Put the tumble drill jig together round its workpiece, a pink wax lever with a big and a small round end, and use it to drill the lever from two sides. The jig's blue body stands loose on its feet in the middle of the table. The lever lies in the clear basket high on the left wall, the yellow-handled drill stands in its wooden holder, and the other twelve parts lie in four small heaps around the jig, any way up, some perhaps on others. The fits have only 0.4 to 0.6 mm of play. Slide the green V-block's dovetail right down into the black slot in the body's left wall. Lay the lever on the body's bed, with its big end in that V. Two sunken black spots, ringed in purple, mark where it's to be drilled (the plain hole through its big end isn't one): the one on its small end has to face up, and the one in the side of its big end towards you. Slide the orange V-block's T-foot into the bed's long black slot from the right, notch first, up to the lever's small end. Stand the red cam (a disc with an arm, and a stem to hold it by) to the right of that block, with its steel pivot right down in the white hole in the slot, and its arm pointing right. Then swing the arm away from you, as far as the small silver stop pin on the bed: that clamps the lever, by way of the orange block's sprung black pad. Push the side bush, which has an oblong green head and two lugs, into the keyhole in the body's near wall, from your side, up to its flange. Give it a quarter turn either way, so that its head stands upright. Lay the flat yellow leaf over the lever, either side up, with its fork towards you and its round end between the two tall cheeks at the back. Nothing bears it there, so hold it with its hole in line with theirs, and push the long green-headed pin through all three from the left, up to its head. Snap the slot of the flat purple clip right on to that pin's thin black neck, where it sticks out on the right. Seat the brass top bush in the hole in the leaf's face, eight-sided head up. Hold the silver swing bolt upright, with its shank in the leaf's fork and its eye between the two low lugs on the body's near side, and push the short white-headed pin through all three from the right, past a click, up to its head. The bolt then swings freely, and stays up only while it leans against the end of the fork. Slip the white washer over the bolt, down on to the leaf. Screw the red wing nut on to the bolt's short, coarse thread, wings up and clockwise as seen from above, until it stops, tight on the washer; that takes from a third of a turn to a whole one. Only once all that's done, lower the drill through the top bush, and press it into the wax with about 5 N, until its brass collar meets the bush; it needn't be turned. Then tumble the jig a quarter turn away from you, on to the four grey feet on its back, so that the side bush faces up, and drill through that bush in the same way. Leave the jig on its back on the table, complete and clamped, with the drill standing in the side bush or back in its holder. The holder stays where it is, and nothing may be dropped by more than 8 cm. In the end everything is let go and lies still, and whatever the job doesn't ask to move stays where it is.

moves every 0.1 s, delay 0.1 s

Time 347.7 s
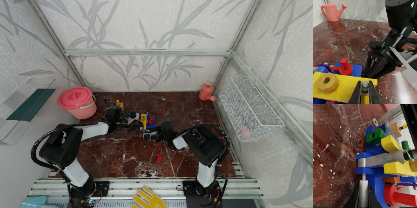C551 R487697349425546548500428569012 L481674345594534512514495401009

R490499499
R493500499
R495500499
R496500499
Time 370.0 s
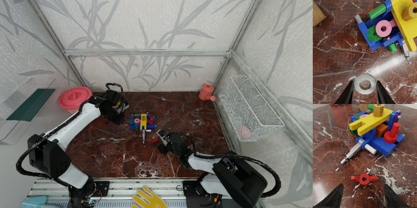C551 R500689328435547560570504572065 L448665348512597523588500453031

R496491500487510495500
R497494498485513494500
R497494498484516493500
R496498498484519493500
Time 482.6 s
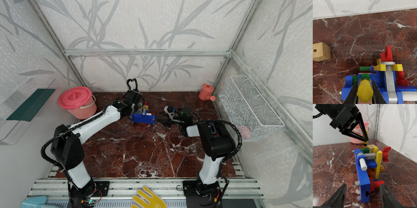C551 R502670361407506535536499593054 L472661376506574567600501490017

L500503500
L500503500
L500504500
L500503500
hold
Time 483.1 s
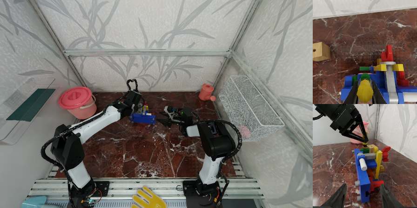C551 R502670361407506536536499593054 L472662376506574567600500490017

hold
hold
hold
hold
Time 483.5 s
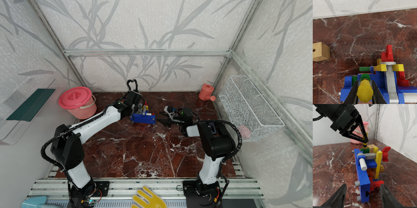C551 R502670361407506536536499593054 L472662376506573568600500490017

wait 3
L500502499499500501500
L499505498
L499507497497500501500
L498510496496500502500
L498512495496501502500
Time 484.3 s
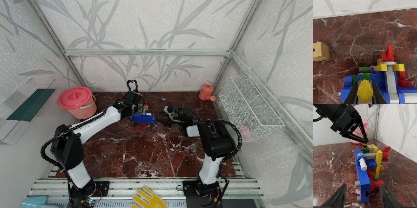C551 R502670361407506536536499593054 L472662376506573568600500490017

L497515494495501503500
L497517493494501503500
L497518492493501504500
L497518492493501504500
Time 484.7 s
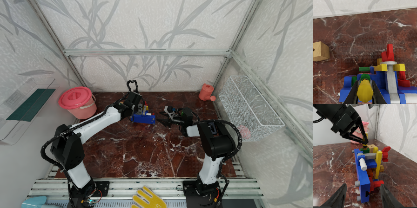C551 R502670361407506536536499593054 L472663376506573568600500490017

L496517492493501504500
L496517492493501504500
L496517492493501504500
L496517492493501504500
L496517492493500504500
L496517492493500504500
L496517492493500504500
L496516493494500504500
L497515493494500503500
L496515493494500503500
L496515493494500503500
L498507497497500502526
L500499500500500500526
L501495503502500499516
L503484507506499497500
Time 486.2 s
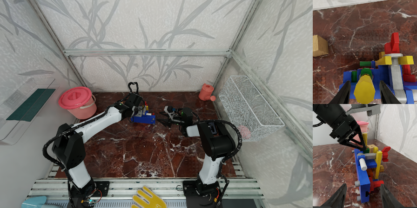C551 R502670361407506536536499593054 L471668373505578563599502489041

L503478504507499497500
L502473500507499497500
L500462489507499497500
L499449479507499497500
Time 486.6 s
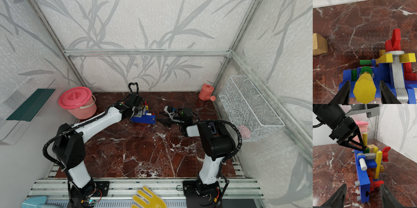C551 R502670361407506536536499593054 L471669372504579561599503489041

L498435472508498496500
L496428469509498495500
L495441481510497496500
L496454494510496496500
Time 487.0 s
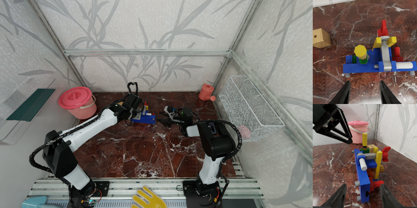C551 R502670361407506536536499593054 L471659362506580560599503486041

L497466504509496496500
L498470508509496496500
L500469509510497496500
L501468510510497495500
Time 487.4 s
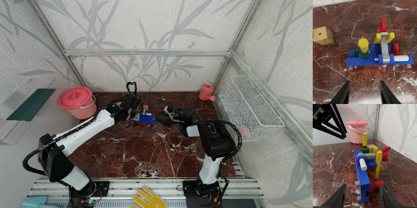C551 R502670361407506536536499593054 L470656359505580560599503488041

L501471509509497495500
L501476507508498496500
L501484505506499497500
L502492503503500498500
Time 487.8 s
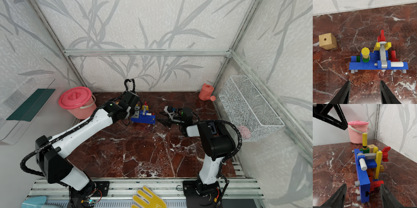C551 R502670361407506536536499593054 L470650361506576565599501490041

L502499502
L502501501
L502502500
L501502500
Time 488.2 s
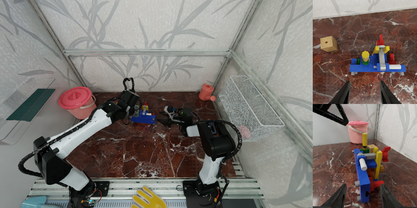C551 R502670361407506536536499593054 L470648362506574567600500490041

L501502500
L501502500
L501502500
L501503500
L501503500
L501503500
L501503500
L501502500
L500502500
L500502500
